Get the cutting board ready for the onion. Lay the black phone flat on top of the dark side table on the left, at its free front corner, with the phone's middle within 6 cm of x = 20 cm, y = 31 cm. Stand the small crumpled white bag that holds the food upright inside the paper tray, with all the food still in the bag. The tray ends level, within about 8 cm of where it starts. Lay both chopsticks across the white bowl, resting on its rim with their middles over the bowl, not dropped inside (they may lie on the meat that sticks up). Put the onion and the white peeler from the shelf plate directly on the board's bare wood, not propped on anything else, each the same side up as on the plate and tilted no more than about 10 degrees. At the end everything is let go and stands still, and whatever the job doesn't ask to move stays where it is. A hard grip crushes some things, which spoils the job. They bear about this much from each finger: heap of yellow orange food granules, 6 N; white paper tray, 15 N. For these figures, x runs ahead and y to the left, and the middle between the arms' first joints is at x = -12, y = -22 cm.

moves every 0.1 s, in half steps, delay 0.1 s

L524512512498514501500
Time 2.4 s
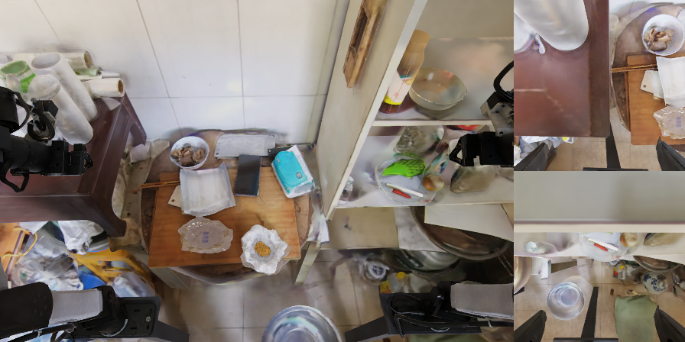C557 R620635350499589546600501501092 L397634344498589546600500503092

L548526526496528501500
L555530529496530499500
L561536533496536499500
L566536536496538501500
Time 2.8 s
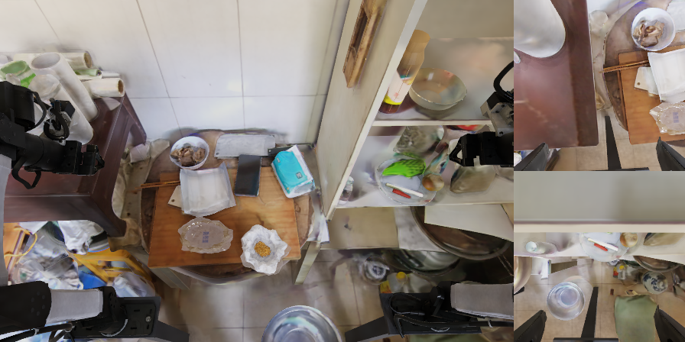C557 R620635350499589546600501501092 L402637347503590544600500493092

L573542540494546502500
L571546541492548502500
L567552540492550502500
L564554539493552504500
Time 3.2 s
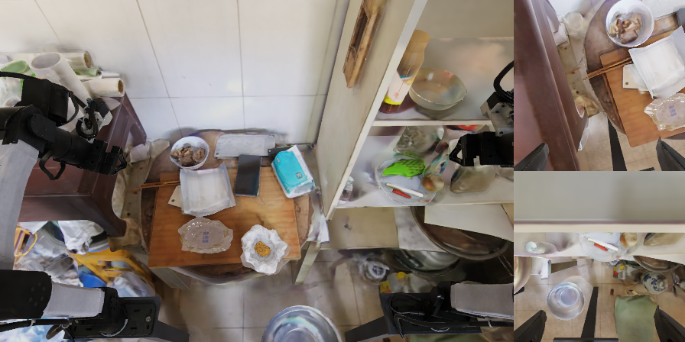C557 R620635350499589546600501501092 L413643353510592538596501472092

L558558538491556506460
L554562537492556508460
L547564537492558508473
L542564532490558511491
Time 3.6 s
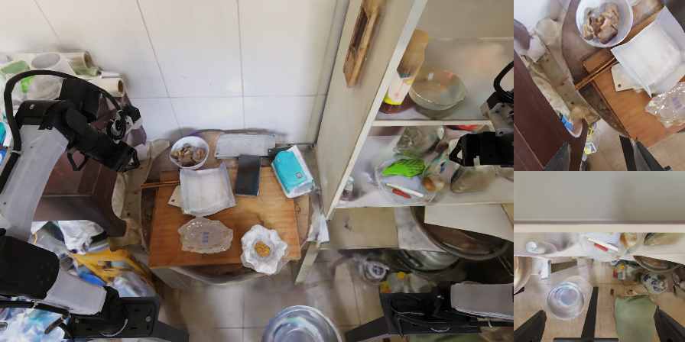C557 R620635350499589546600501501092 L420653359515594529586502449051

L535564532491558513500
L530562535493558512500
L525558539495558514500
L522554542498558515500
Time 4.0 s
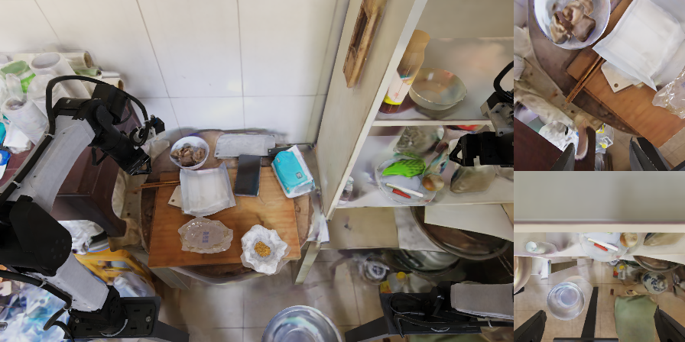C557 R620635350499589546600501501092 L425665363516598515570500428045

L518554543498558517500
L514556544498558517500
L512556544498556517500
L511550541498552517500
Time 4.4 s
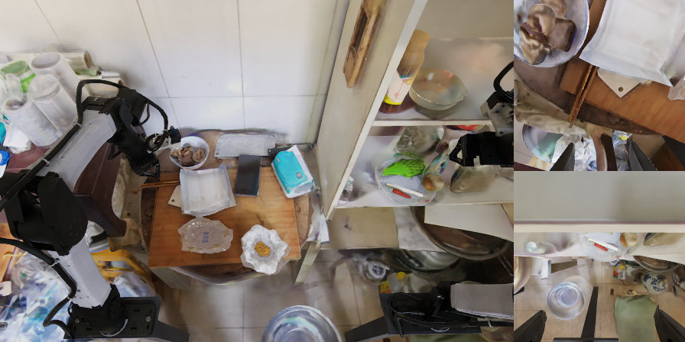C557 R620635350499589546600501501092 L427676368512599505548499412045

L511536534502542514500
L508528531501536512500
L508522529503532510500
L507522527503528510500
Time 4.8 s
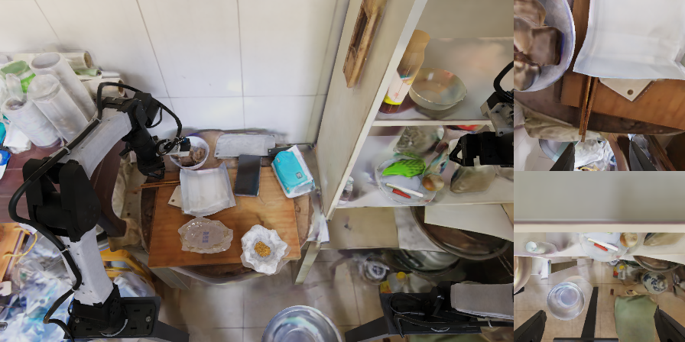C557 R620635350499589546600501501092 L428683372506600500531498405045

L508520521502526508500
L508516521502522506500
L508514521502520506500
L508514521502518506500
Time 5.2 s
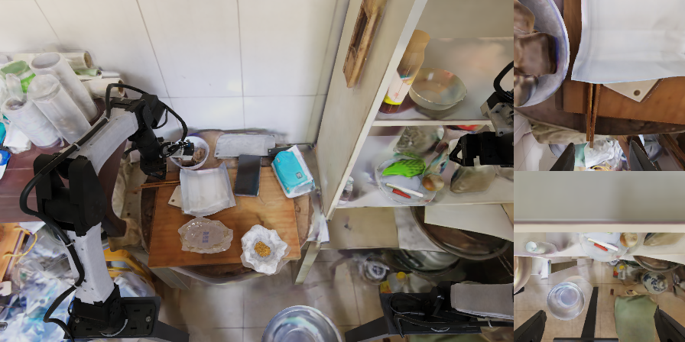C557 R620635350499589546600501501092 L428687373503600498521497402045

L509514516502518506500
L508512514502516506500
L506508513503512503500
L506504513503510503500
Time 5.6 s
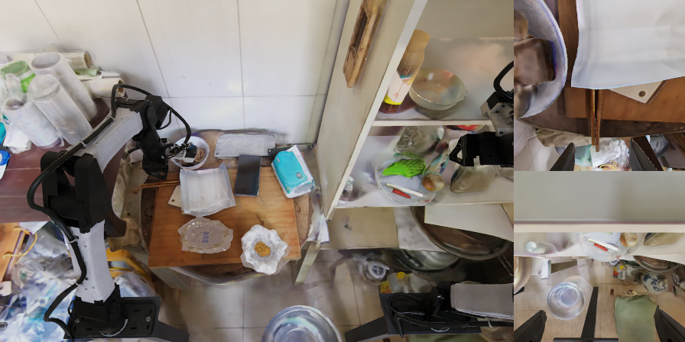C557 R620635350499589546600501501092 L429689374501600497515497401045

L506500513502508501500
L506500513502506501500
L507500511
L506502507
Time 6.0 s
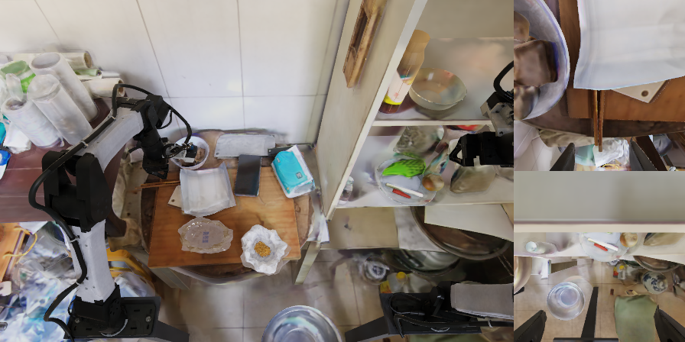C557 R620635350499589546600501501092 L429689375500600497513497401045

L505502505
L503500503
hold
hold
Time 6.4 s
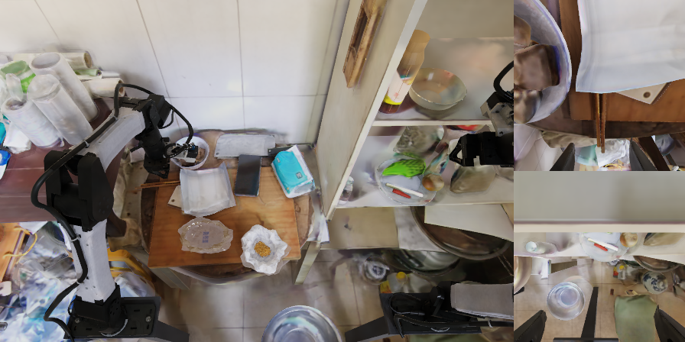C557 R620635350499589546600501501092 L429689376500600498512498401045

hold
hold
L500532500500500500486
L500558500500500500486
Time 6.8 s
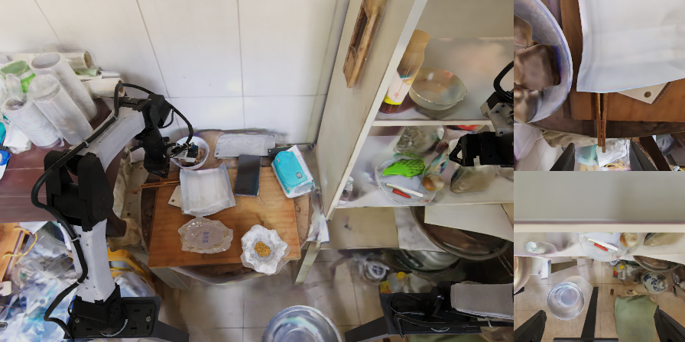C557 R620635350499589546600501501092 L430689376500600499511499401041

L498568492498500501493
L495570481492500502500
L496560485494500502500
L496548486
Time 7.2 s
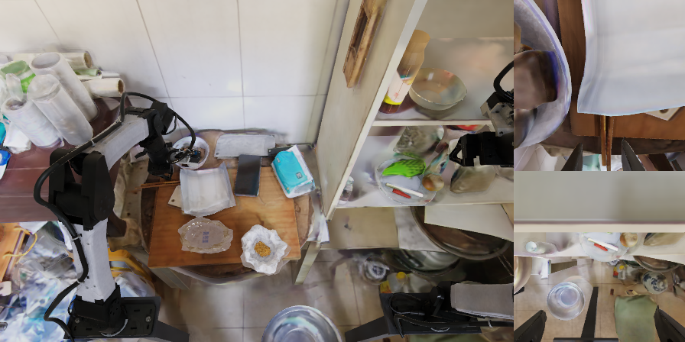C557 R620635350499589546600501501092 L430698378500600500511500401031

L498544486
L498538486
L498536486
L496534486
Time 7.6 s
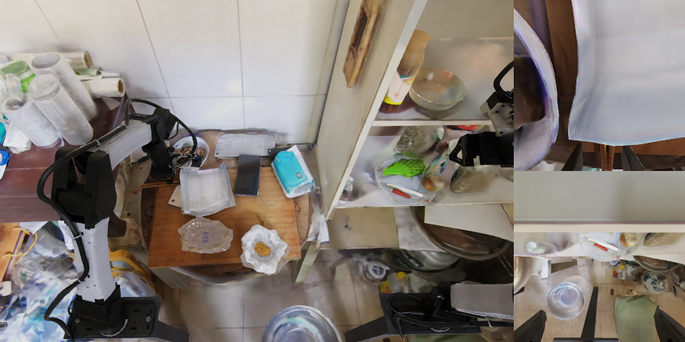C557 R620635350499589546600501501092 L430703377500600500511500401031

L496532486
L496532486
L496532486
L496528486
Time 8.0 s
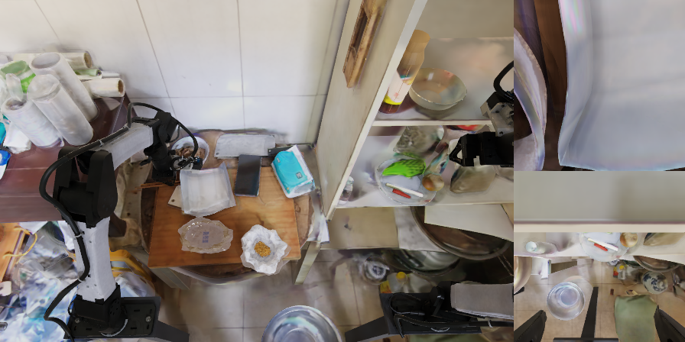C557 R620635350499589546600501501092 L430707377500600500511500401031

L496522486
L496516486
L497514488
L497514488
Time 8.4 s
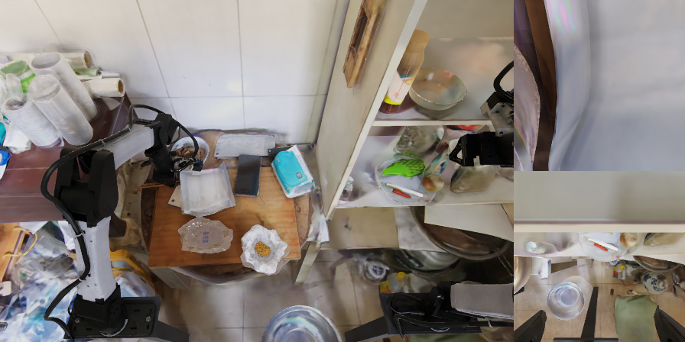C557 R620635350499589546600501501092 L430708377500600499511499401031

L497510490
L498508492
L498508492
L498508492
L498508492
L498508492
L498508492
L498508492
L498508492
L498508492
L498508492
L498504492
L498500492
L498500492
L498500492
L498500492498500499477
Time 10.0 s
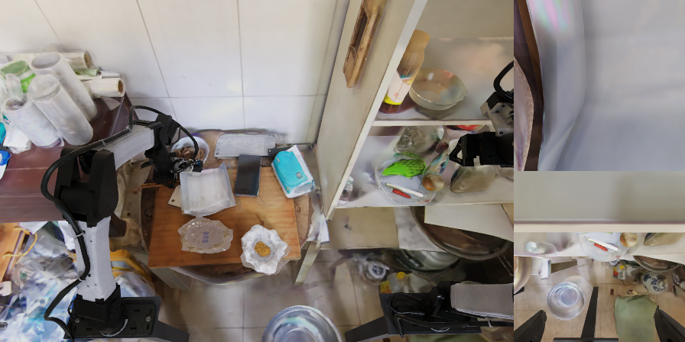C557 R620635350499589546600501501092 L430709377500600499511499401031

L498500492498500499477
L498500494498500499490
L498500494
L498500494
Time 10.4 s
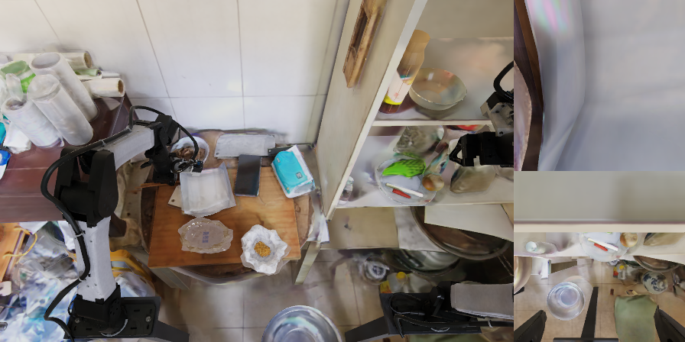C557 R620635350499589546600501501092 L430709376499600499511499401011

L498500494
L469500492
L442500491
L431500491
L418498497501500504500
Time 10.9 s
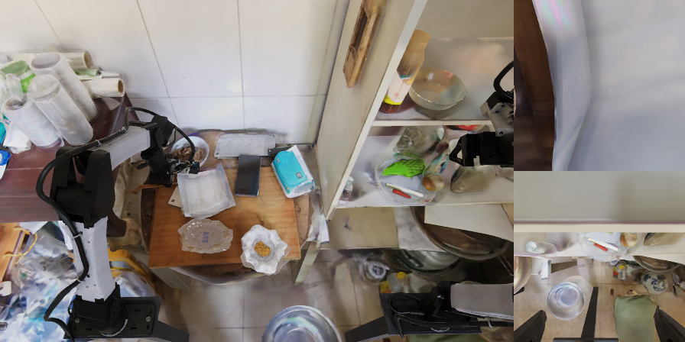C557 R620635350499589546600501501092 L426709374501600497510497401011

L411498499502500508500
L403490501501502518500
L400482504501504529500
L427480507503504526500
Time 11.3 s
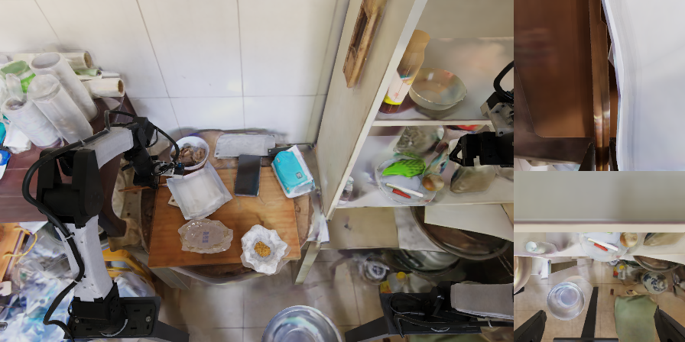C557 R620635350499589546600501501092 L414709373500600496511496401011

L449468512504504522500
L460456515505504517500
L471430522509502510500
L482404534513500503500
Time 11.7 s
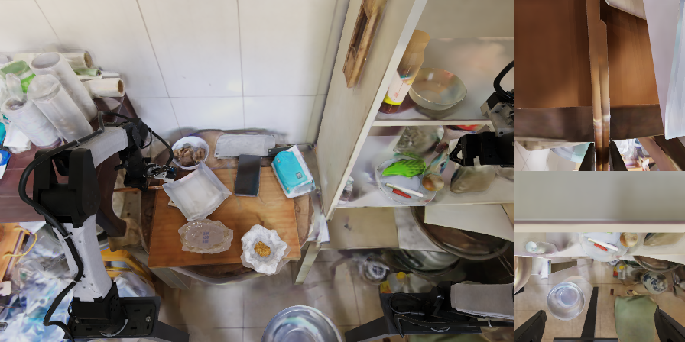C557 R620635350499589546600501501092 L408708370492599491508492401011

L492406539516500500500
L495416543520498499500
L495436536519498501500
L494448531516498500500
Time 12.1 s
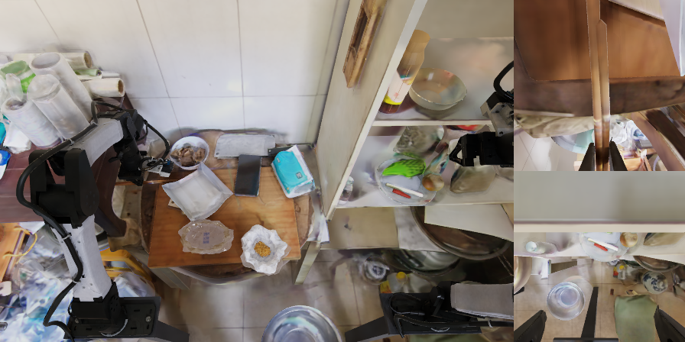C557 R620635350499589546600501501092 L407700372491599490508491401011

L495454528516498500500
L495454528516498500500
L495456528516498500500
L495456528516498500500
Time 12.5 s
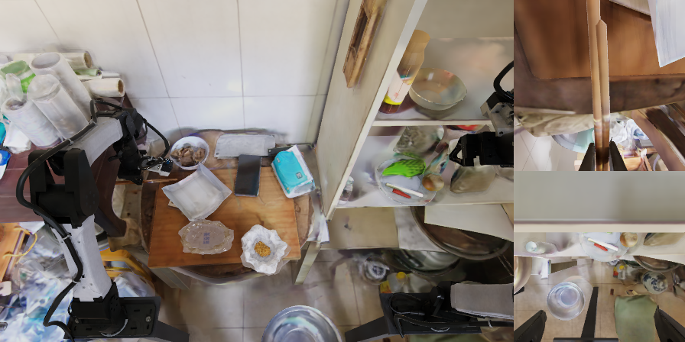C557 R620635350499589546600501501092 L407699372491599491508492401011

L496462524515498500500
L497474513510500499500
L500490506
hold
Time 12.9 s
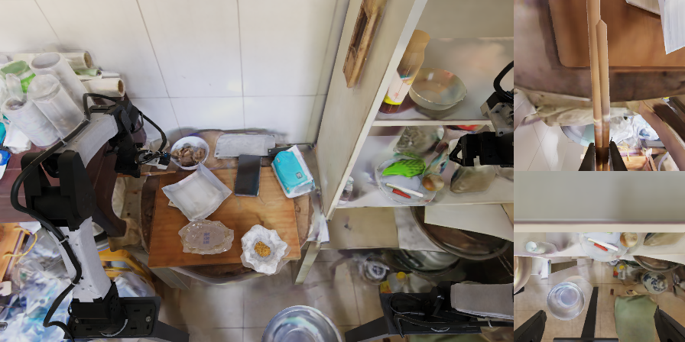C557 R620635350499589546600501501092 L406694375491600498508498400011

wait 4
L531498506503500497500
L559494511507500494500
L566492513509498494500
L582488521512498493500
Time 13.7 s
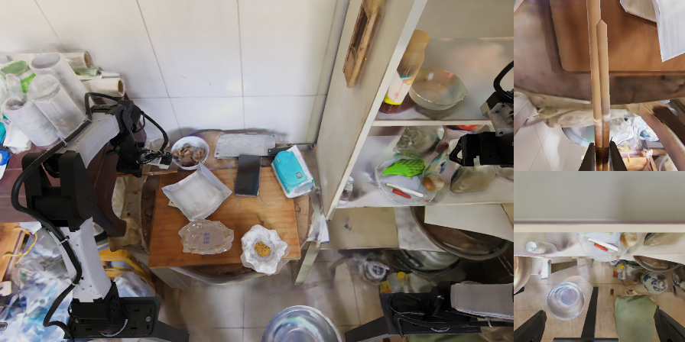C557 R620635350499589546600501501092 L409694375492600498507499400011

L586484527516496491500
L588482528518496491500
L587480531518496491500
L584476535518496491500
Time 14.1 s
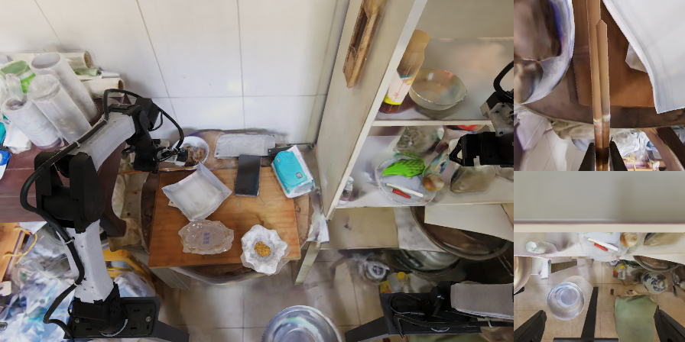C557 R620635350499589546600501501092 L422693379495600505506505400011

L579474547519496493500
L577480554517496495500
L568492560514496498500
L562514560511496501500
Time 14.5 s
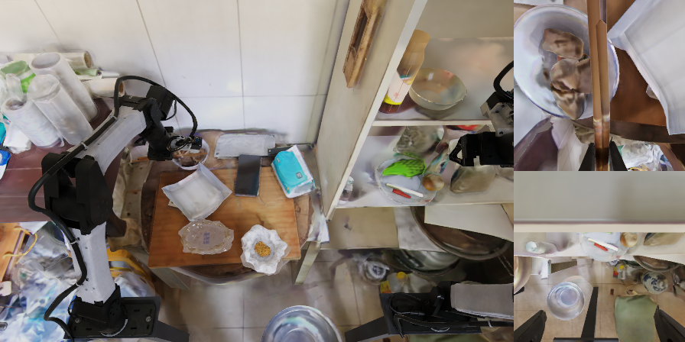C557 R620635350499589546600501501092 L434684387500598519505519402011

L548528562508496506500
L538530566507494511500
L527534569507494512500
L517542564507492512500
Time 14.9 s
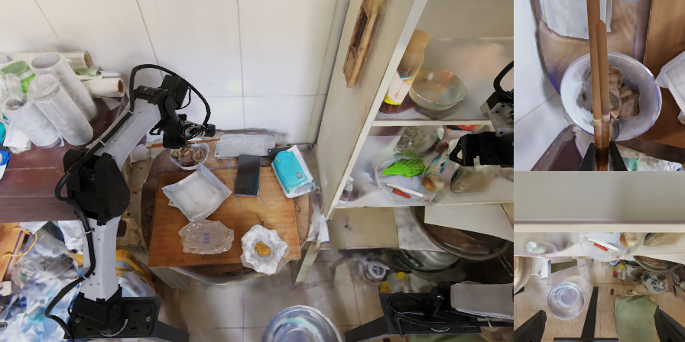C557 R620635350499589546600501501092 L442683399501596527505527404011

L507542542503494512500
L505552526499494511500
L505556519498496509500
L507560517498496509500
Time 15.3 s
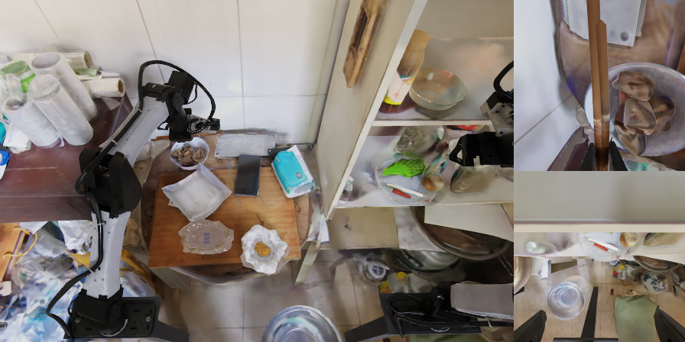C557 R620635350499589546600501501092 L443685407498595531506531405011

L507554512498496509500
L506550509498496507500
L508548506498498507500
L507552504497498505500
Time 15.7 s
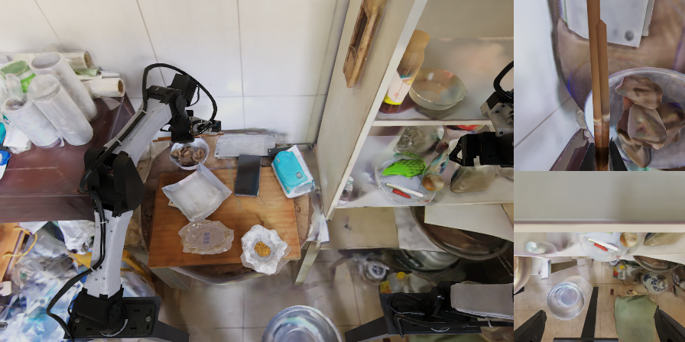C557 R620635350499589546600501501092 L443688408497595532506532405011

L506560500495498505500
L505568495491498506500
L502566491489498507500
L504560493491498506500
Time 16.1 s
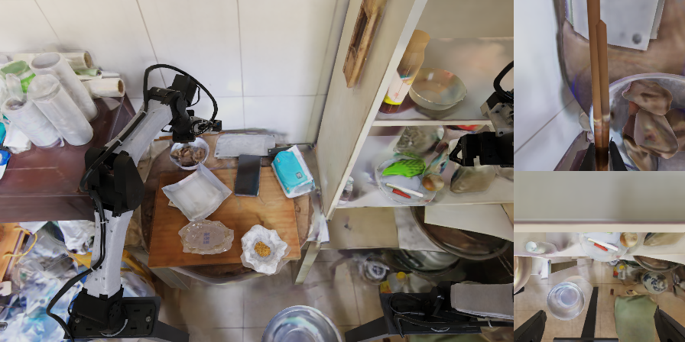C557 R620635350499589546600501501092 L444689410497594534506534406011

L504558491491498506500
L504556491491498506500
L504554491491498506500
L504550491491498506500
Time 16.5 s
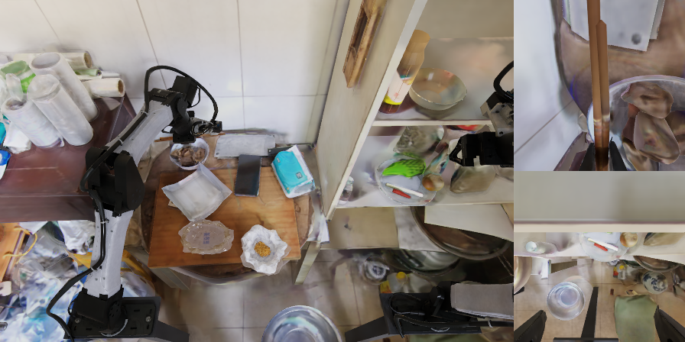C557 R620635350499589546600501501092 L444690410497594533506534406011

L502546491491498506500
L500530494495498505500
L499510498
hold
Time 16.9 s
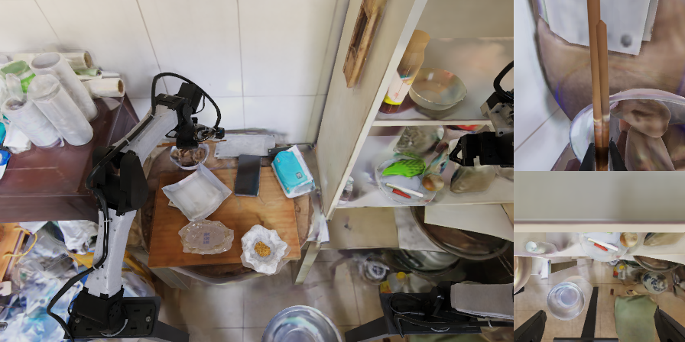C557 R620635350499589546600501501092 L444697409494595530506530405011

hold
hold
L500498500500500500507
L500498500500500500507
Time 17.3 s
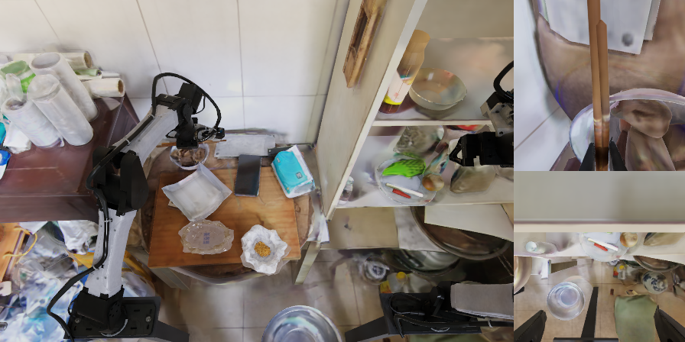C557 R620635350499589546600501501092 L444697409493595530506530405011

L500498500500500500505
hold
hold
hold
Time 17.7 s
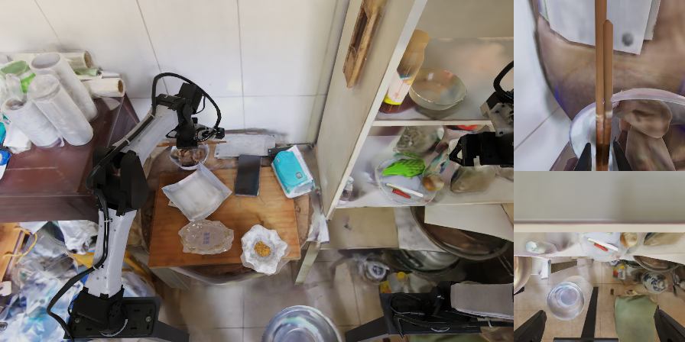C557 R620635350499589546600501501092 L444697409493595530506530405016

R504510493 L501478504
R510522483 L502458508
R516534473504498499500 L504440507
R517534464506496500500 L502436501
R515536463506494500500 L508448485501498496500
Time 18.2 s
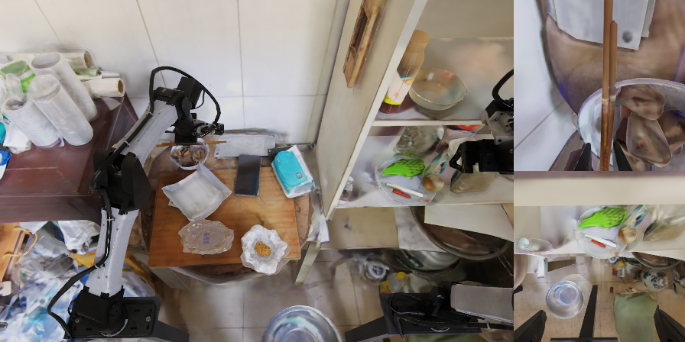C557 R623640347500590544600500499092 L444691408493596528506529404016

R513540470506494500500 L516458473498496494500
R513548478506492500500 L534458456495494491500
R512552484505492503500 L546452440493492488500
R511552487505492503500 L550444431490490486500
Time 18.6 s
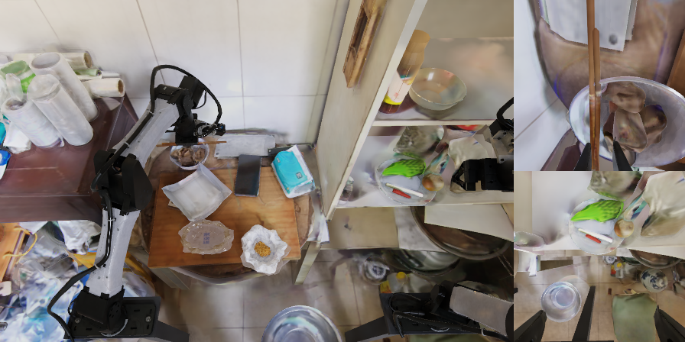C557 R627648343500589547600500499092 L446690403492597523508524403016

R511552493503494503500 L553442428493488483510
R510552497502494501500 L555446425493484483510
R509550502502494501500 L552452424493482483505
R510552506504494501500 L554460423491480484500
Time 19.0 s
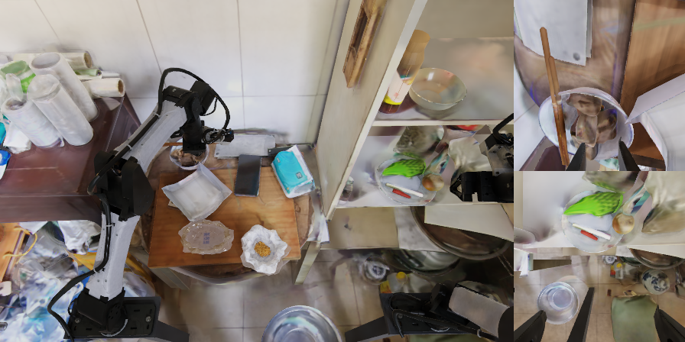C557 R630657342499588547600501500092 L454687392493599515513516402026

R511552510 L553466421490478484500
R510552508 L552468422490478484500
R509552512502498501500 L551468420490478484500
R511552518502500499500 L552466418491476484500
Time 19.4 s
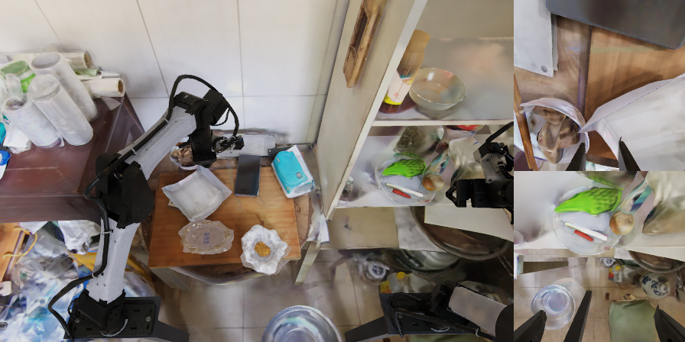C557 R632666344500587549600499501092 L462687380495600508522509403026

R512554522 L551466420492476486500
R513556524500502500500 L553466420490476484500
R514556527 L553468420490476484500
R514554527499502498500 L549470419488476485500
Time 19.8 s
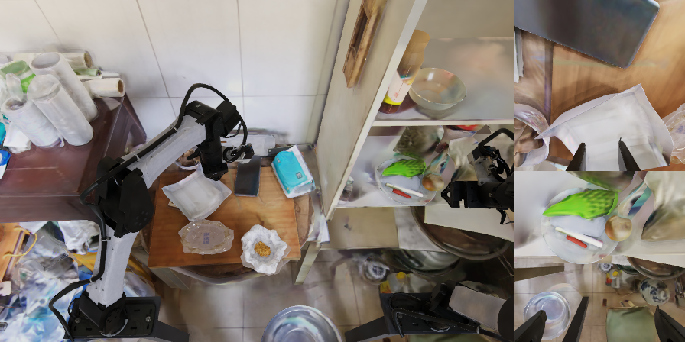C557 R635674349501586551600498501092 L470686368497600502532503405026

R514552529499504496500 L551470418488476487500
R515550531499506496500 L550470416488476485500
R511548534499508496500 L551470418488476485500
R511550534499508496500 L550470416488476485500
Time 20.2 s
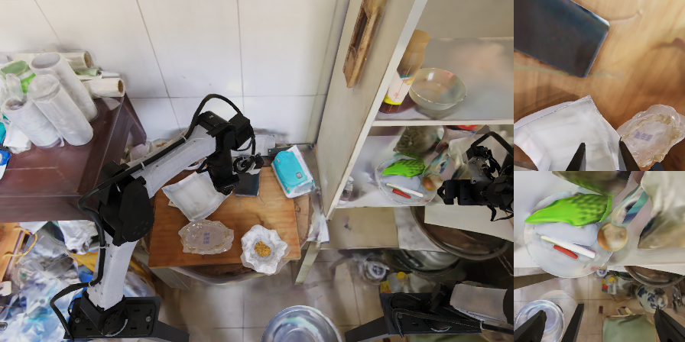C557 R638682355504585553600495500092 L478687356499600495541496409026

R511550534499508496500 L550470416488476485500
R513550532499508496500 L551470418488476485500
R507536519497506497500 L537470446492482486500
R506532513497506497500 L533472454492482486500
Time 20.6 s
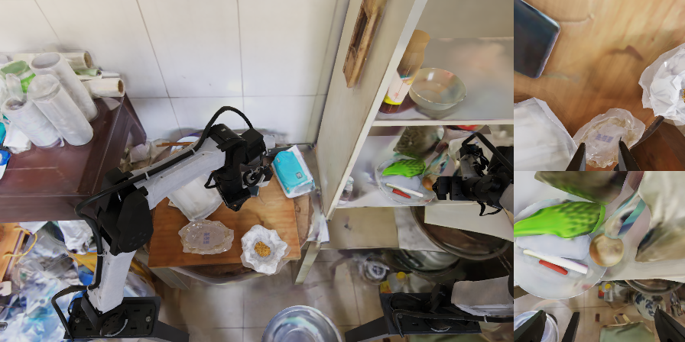C557 R641688362508583555600492497092 L485686343502599488549489413026

R507526517499506496500 L528472459493484488500
R507530517499506498500 L529472455493486488500
R506530513498506499500 L530470457494488487500
R505524509 L526470464496490486500
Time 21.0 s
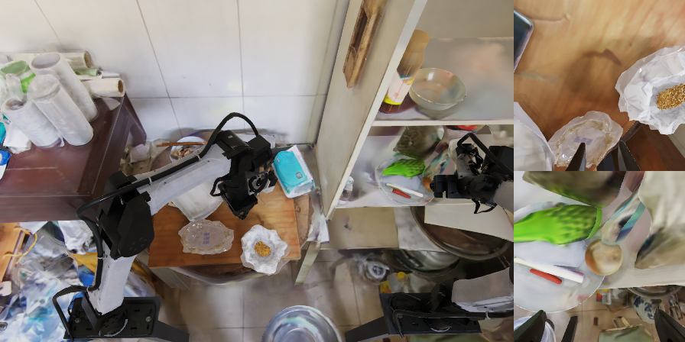C557 R642692366510583556599490496092 L489687337504599485555485418026

R502522508 L521470471496490486500
R502518508 L518470474497492488500
R502514508 L515470477497494488500
R502512508499502498500 L515470477499494488500
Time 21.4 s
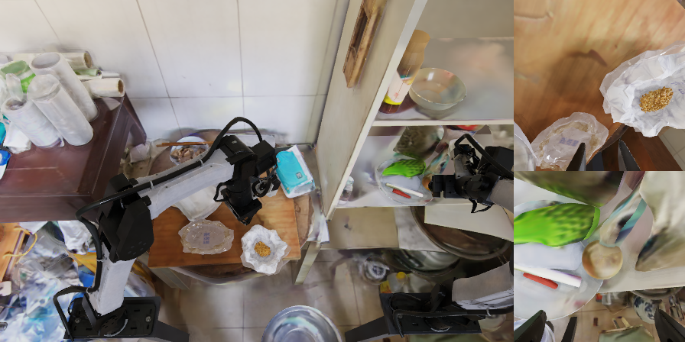C557 R642694367511583555599490495092 L492687334505598483558483420026

R503510510 L515470477499496488500
R501510510 L515470477499496488500
R500510506 L512470484499496488500
R499506504 L509472487499498488500
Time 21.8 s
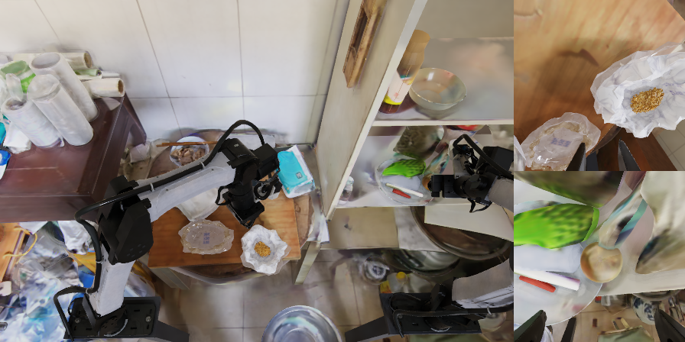C557 R643696368511583555599490495092 L493687331506598482559482422026

R501502504 L506472492499498490500
L506472492499500490500
L506470492501500489500
R501500504 L506470492501500489500
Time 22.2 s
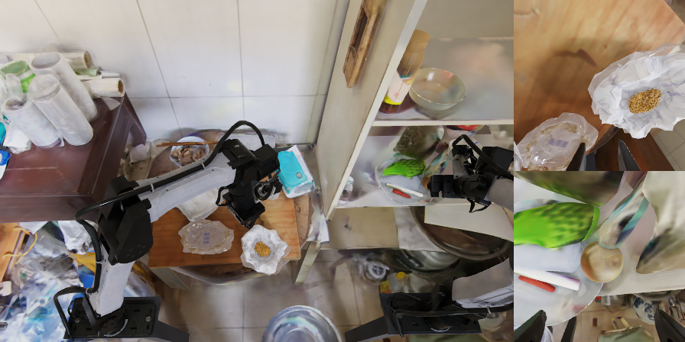C557 R643696368511583555599490495092 L494686331507598481560481422026

L505474495502500491500
L503484497
L501498498
hold
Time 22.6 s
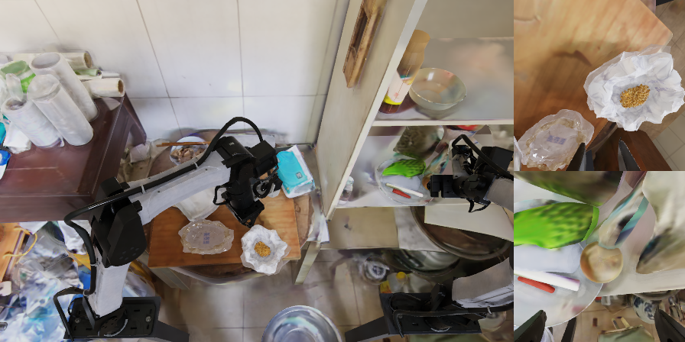C557 R643696368512583554599489494092 L494683330511598482559479422026

hold
hold
hold
R503522520 L505520495
R508546537 L508538490
